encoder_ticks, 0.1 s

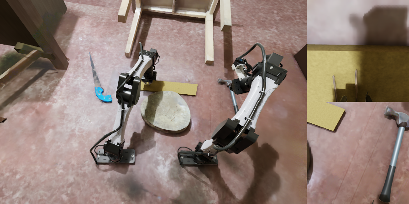R joints -34 85 99 -84 -15 -46, 274 -352 281, 43 4 -90, 23 -97 7, 22. L joints -19 142 128 -75 0 -15, 459 65 40, 2 1 -100, -7 -100 -1, 16. Camera -162 40 915, 48 -1 -88, 2 -100 2
1657,3017,3180,1088,1876,1528,22,1831,3662,3503,1193,2045,1879,16

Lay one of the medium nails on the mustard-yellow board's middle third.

1735,2950,3077,1121,1936,1441,21,1844,3604,3471,1185,2040,1853,17
